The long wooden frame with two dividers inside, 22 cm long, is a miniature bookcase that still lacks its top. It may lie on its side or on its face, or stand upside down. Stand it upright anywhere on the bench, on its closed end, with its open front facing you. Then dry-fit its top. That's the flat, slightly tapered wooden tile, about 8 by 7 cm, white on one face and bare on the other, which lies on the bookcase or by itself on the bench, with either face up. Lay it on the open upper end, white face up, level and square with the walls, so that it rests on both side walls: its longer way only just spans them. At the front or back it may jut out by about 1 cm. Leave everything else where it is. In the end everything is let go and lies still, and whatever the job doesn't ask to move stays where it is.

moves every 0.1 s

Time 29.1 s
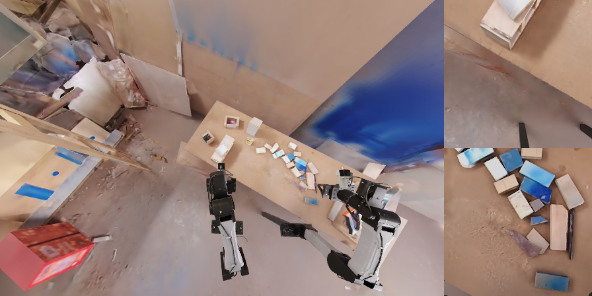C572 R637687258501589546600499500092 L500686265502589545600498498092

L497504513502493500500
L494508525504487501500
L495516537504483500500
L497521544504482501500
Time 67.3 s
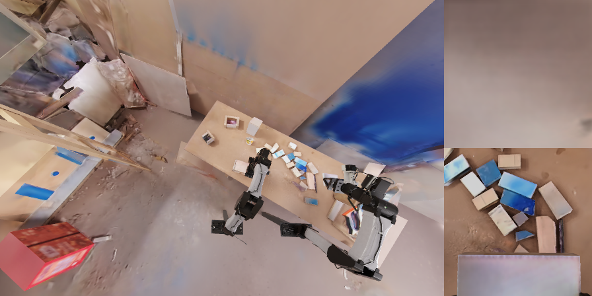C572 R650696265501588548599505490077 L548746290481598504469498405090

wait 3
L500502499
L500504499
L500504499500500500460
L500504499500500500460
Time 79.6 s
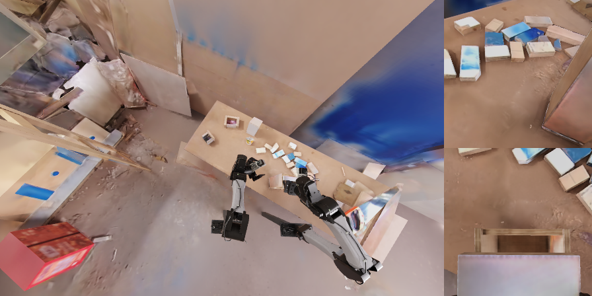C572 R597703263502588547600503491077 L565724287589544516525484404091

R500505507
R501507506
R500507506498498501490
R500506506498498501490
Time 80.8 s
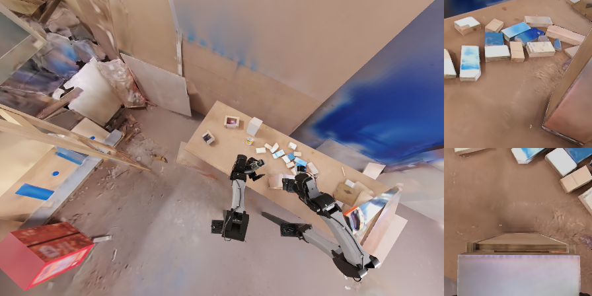C572 R598707265502589545600503491077 L565724287589544516525484404091

hold
R500500499
R500502499
R500502499
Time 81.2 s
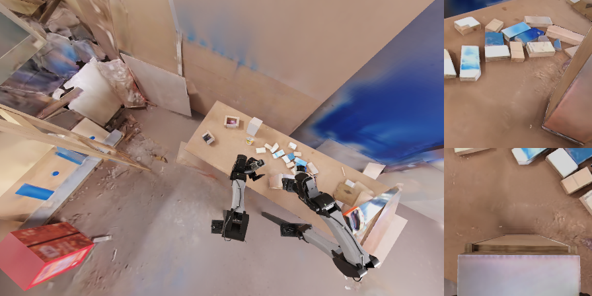C572 R598708266501589546600503492077 L565724287589544516525484404091

R501501497
R501501496
R501502496
R501501497
R501501496
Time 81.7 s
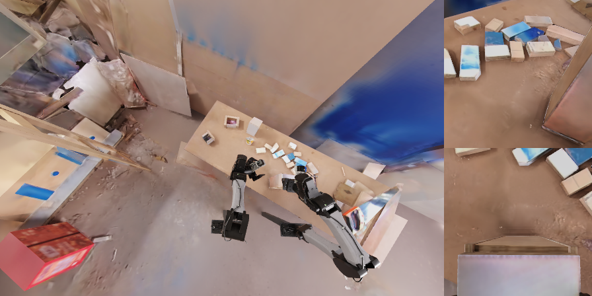C572 R598708266501589546600503492077 L565724287589544516525484404091

R501501497
R502501497
R501501498
R501501498
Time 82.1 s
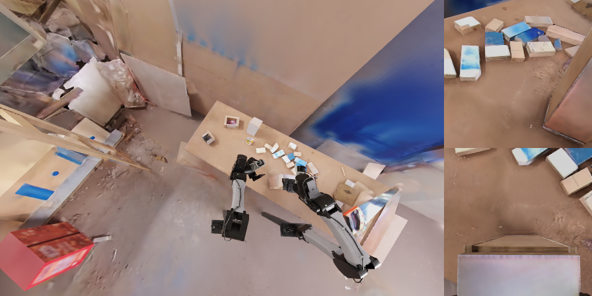C572 R598708266501589546600503492077 L565724287589544516525484404091

R500501498
R500501498
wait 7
R500501499499500500516
R500501499499500500516
R500501499500500500514
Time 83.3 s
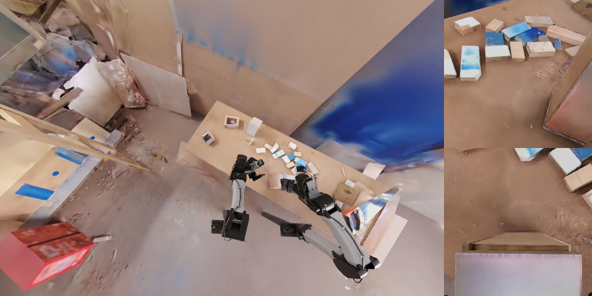C572 R598709265499589545600504493091 L565724287589544516525484404091

hold
R501497502
R501496502
R504487492499501498500
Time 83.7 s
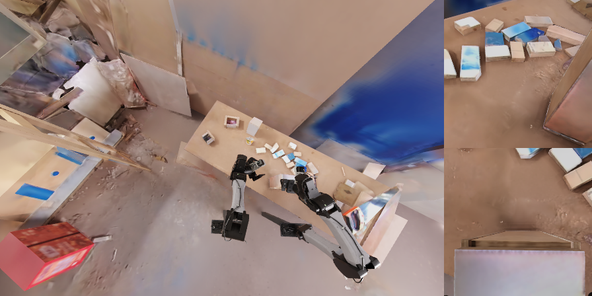C572 R598709265500590544600504493091 L565724287589544516525484404091

R508479481495501496500
R504455481499501498500
R498435487505500501500
R497450492505501501500
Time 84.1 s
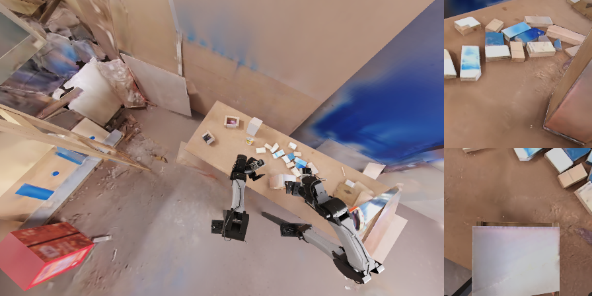C572 R598695261498589546600506493091 L565724287589544516525484404091

R499476494
R502499495497502497500
R502502498498502497500
hold
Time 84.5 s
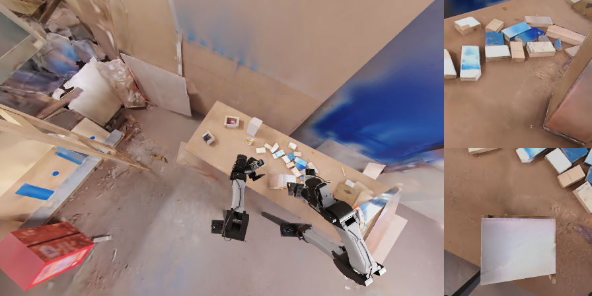C572 R599692259498589545600506493091 L565724287589544516525484404091

R500499503
R499498503
R500497503
R500496502
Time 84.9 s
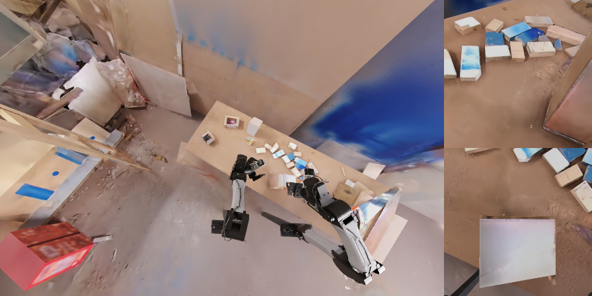C572 R599693259500589545600504492091 L565724287589544516525484404091

R500496501
R500498501
hold
hold
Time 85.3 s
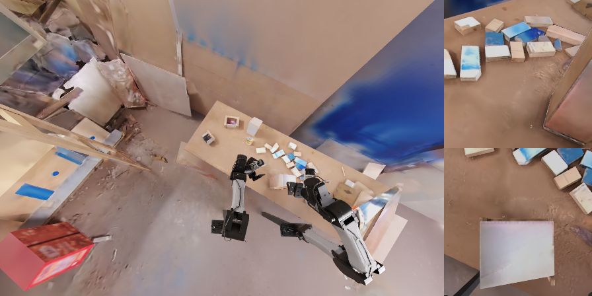C572 R599692260500589546600504492091 L565724287589544516525484404091

hold
hold
hold
hold
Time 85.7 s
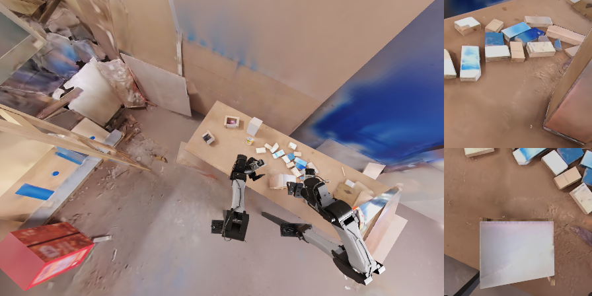C572 R599692260500589546600504492091 L565724287589544516525484404091

hold
hold
hold
hold
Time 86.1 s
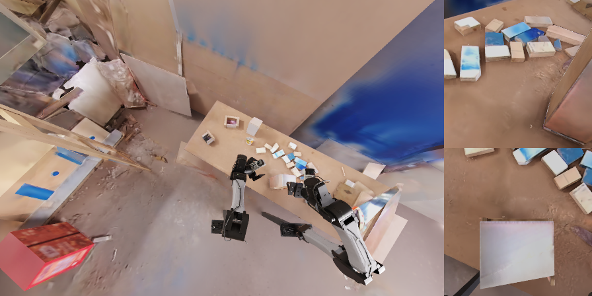C572 R599692260500589546600504492091 L565724287589544516525484404091

hold
hold
hold
hold
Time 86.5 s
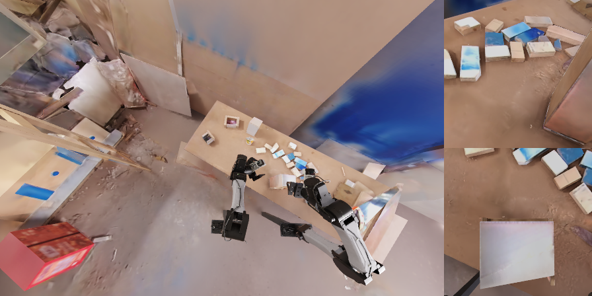C572 R599692260500589546600504492091 L565724287589544516525484404091

done
